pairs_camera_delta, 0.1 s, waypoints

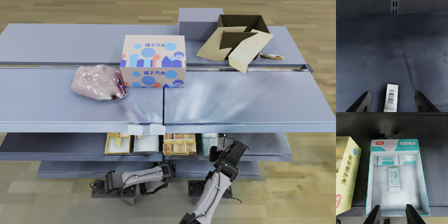R 243 180 932, -1 -21 98, 100 1 1, 34. L -74 391 1293, 14 -44 89, 99 12 -9, 61. Camera 971, 1 -54 -84

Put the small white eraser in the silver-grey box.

R: position x=+0 y=+0 z=+0 rotation rx=+0.3 ry=-0.2 rz=+0.1 grip=+1 | L: position x=-3 y=+5 z=+9 rotation rx=+0.3 ry=-1.0 rz=+0.6 grip=+1
